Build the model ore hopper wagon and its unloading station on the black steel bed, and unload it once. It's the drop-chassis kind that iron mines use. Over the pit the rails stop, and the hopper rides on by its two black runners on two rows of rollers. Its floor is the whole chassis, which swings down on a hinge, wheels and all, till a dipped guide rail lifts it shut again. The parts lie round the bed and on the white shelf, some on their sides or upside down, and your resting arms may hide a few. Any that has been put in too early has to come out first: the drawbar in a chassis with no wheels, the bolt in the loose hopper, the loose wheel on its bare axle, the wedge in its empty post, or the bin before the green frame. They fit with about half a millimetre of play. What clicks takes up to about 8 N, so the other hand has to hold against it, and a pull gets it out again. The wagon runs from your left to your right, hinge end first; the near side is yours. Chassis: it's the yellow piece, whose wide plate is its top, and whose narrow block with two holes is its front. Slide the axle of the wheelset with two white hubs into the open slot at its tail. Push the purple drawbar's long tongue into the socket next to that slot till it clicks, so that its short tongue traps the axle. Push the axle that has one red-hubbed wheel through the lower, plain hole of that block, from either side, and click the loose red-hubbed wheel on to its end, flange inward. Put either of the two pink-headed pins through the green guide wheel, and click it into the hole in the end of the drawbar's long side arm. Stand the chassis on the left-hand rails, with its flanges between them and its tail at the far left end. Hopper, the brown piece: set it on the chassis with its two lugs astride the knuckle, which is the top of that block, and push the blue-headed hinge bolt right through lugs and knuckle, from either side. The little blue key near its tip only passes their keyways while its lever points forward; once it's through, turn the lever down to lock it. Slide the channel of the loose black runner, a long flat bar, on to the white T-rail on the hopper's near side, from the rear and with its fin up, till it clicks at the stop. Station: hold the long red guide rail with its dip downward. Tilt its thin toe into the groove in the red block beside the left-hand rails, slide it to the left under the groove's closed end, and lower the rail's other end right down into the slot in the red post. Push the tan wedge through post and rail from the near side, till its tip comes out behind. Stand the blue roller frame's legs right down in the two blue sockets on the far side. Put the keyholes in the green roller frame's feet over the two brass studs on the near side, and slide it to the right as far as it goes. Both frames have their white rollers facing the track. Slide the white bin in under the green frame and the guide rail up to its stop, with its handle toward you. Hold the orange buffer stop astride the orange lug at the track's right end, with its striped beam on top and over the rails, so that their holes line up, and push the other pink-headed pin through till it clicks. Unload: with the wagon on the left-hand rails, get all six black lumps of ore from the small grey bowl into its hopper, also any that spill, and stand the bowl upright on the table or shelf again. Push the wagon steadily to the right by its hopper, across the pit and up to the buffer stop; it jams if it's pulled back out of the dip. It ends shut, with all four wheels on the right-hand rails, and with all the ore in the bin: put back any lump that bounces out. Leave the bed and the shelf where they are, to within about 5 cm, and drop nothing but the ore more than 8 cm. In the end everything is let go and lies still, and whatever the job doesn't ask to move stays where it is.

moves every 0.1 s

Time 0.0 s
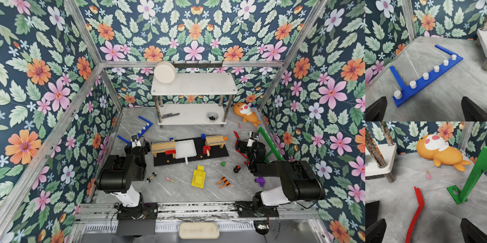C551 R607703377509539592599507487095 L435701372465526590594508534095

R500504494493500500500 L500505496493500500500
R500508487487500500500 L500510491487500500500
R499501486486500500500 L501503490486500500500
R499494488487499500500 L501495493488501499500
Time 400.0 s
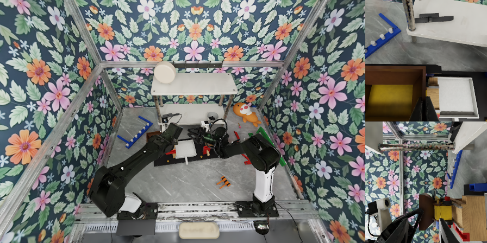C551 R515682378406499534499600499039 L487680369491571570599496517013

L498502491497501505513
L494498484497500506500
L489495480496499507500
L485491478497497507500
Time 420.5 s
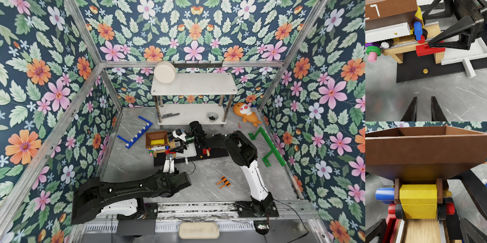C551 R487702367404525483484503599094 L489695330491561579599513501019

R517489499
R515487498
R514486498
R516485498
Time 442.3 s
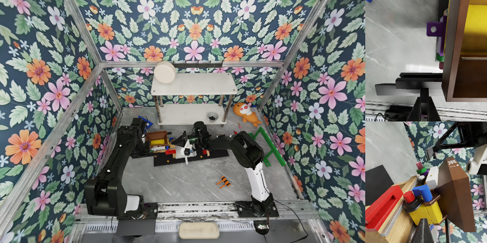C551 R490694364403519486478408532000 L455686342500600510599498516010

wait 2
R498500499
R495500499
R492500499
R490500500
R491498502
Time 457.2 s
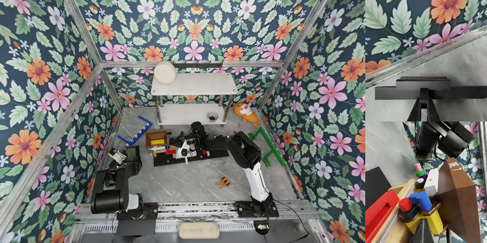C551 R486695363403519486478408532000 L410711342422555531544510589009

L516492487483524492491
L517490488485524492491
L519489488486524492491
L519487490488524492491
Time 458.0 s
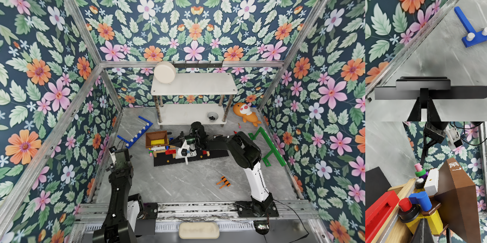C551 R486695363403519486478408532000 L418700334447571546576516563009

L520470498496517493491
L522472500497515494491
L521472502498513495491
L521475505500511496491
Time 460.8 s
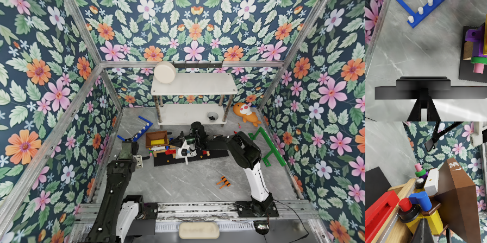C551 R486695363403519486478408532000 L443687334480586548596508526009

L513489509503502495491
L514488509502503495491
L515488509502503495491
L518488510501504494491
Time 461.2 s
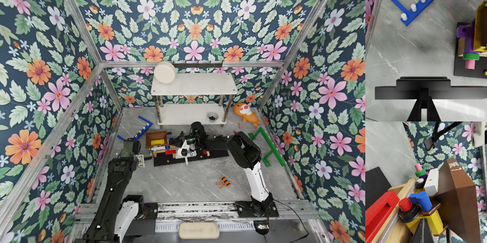C551 R486695363403519486478408532000 L446687334484587546597506522009

L520490509501504494491
L521490508500504493491
L523490508500504493491
L522491510500504493491
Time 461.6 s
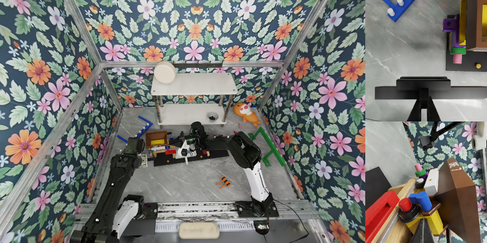C551 R486695363403519486478408532000 L451688334490590542599504516009

L521491512500504493491
L515491517502502494491
L510491520503501495491
L507490521505500495491
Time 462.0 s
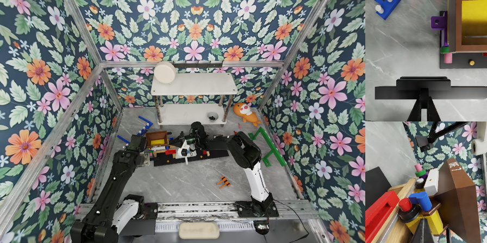C551 R486695363403519486478408532000 L454689336493592538599502513009

L506489522507500496491
L505489523507500496491
L504489523507500497491
L503490522506500497491
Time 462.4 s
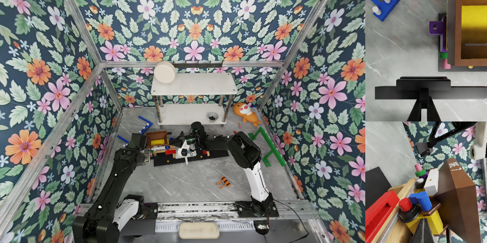C551 R486695363403519486478408532000 L454689338494592538599500514009

L503490522506500498491
L502490521505500498491
L503489519506500498491
L503488517506500498491
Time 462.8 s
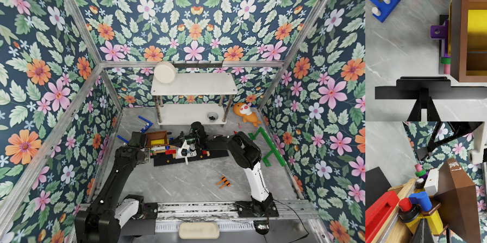C551 R486695363403519486478408532000 L454690340494593537599500514009

L504487515507501498491
L504488515506501498491
L504488515506501498491
L504488514506501498491
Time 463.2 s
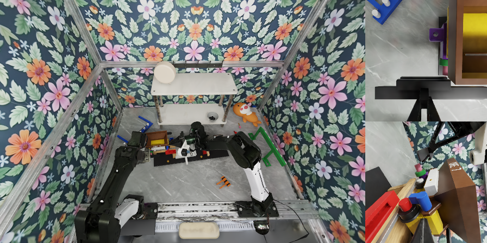C551 R486695363403519486478408532000 L454689341495592539599500514009

L503489513506500498491
L502494508504500499491
L501497504
hold
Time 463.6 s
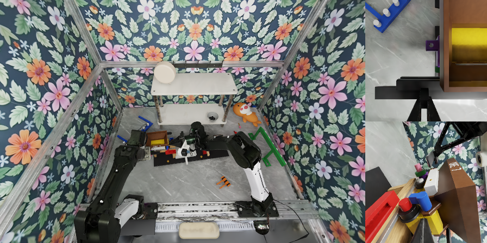C551 R486695363403519486478408532000 L455687344496590543599498514009

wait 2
L502500502
L503500505
L503500505
L503499507
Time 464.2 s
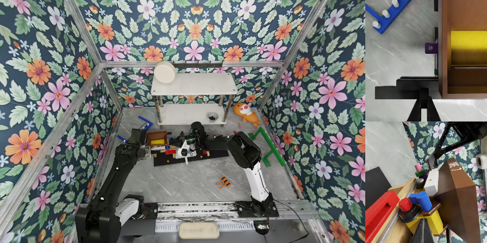C551 R486695363403519486478408532000 L455687345496590542599498514009

L503499507501499501491
L503499506
L501499504
L499499501
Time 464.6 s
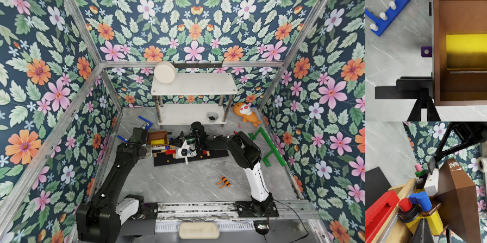C551 R486695363403519486478408532000 L456687347496590543599498513009

L498499501
hold
hold
hold
hold
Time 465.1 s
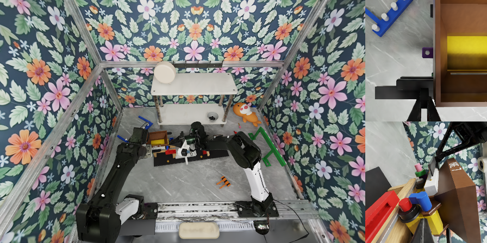C551 R486695363403519486478408532000 L456687347495590543599499514010

hold
hold
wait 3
L501500500
L502499500501501500491
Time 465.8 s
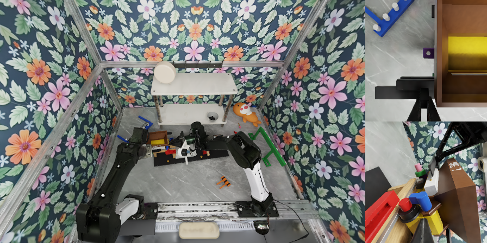C551 R486695363403519486478408532000 L455687347495590543599499514010

L503499500
L503499501
L502500500
L502500500
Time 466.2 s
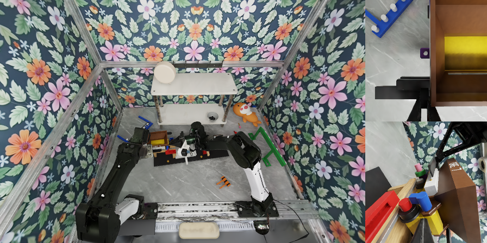C551 R486695363403519486478408532000 L456687347495590544599499514010

L502500500
L503500501
L504500501
L505500501
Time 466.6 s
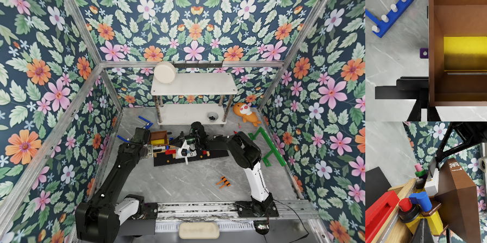C551 R486695363403519486478408532000 L457687347494590544599500514010

L507500501
L508500501
L508500501
L507499501
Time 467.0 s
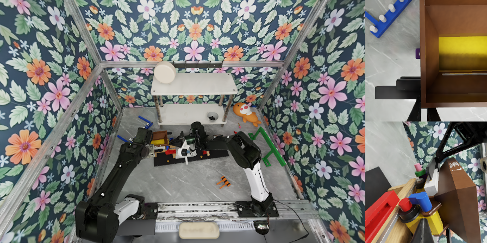C551 R486695363403519486478408532000 L459687347494590544599500514010

L505499501
L504499501
L503499501
L503499501
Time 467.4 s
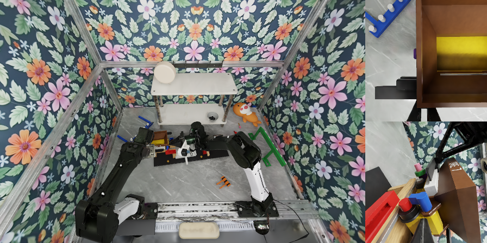C551 R486695363403519486478408532000 L459687347494590544599500514010

L502499501
L502499501
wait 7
L504499500
L507499501499500499491
L510499502
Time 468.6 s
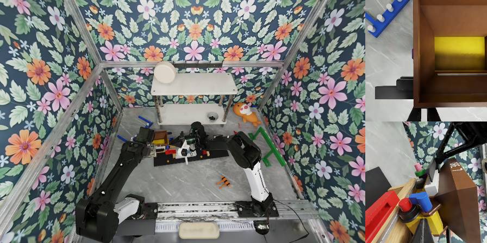C551 R486695363403519486478408532000 L461687348494590543599500514010

L511499502
L511499501
L510499501
L511499502
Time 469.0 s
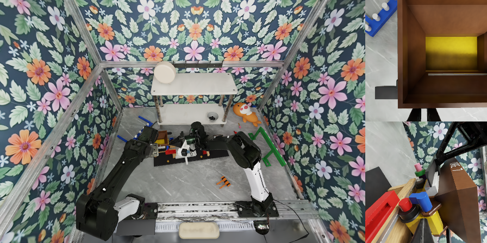C551 R486695363403519486478408532000 L463687348494590543599500515010

L512499502
L512499503
L511499502
L508499502
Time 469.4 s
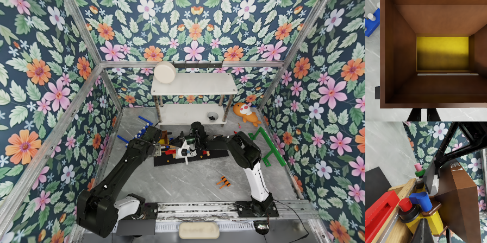C551 R486695363403519486478408532000 L467687349494590542599500515010

L508499502
L509499502
L508499502
L505499501
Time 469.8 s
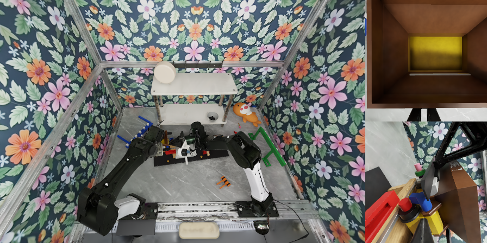C551 R486695363403519486478408532000 L469687349495590542599499515009

L503499501
L502499501
L501499501
hold
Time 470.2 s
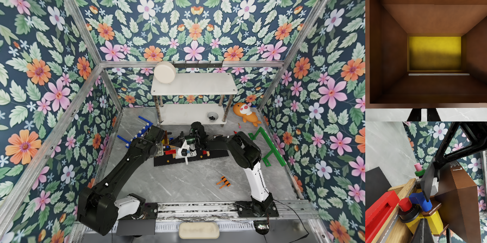C551 R486695363403519486478408532000 L469687349495590542599499515009

hold
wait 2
L504499501501501498491
L507499502
L509499502501501497491
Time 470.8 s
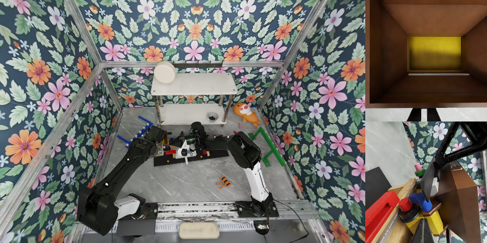C551 R486695363403519486478408532000 L469687349494590543599499515009

L512498503501502496491
L513498504501502495491
L515497505501503494491
L518497505502504493491
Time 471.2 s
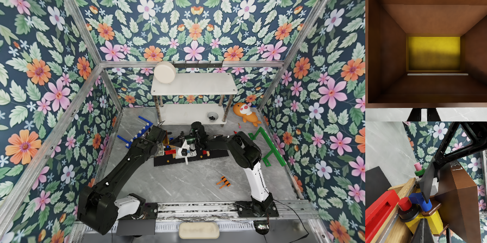C551 R487695364403519486478408532000 L470687349494590543599499515009

L520496505502505492491
L522495506502505492491
L525495506502506491491
L527494507503506491491
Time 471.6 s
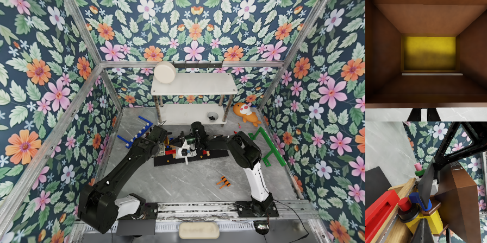C551 R487695364403519486478408532000 L472687349495590543599498514009

L525494507503505491491
L524494507503504491491
L524494507503504492491
L524494506502504492491
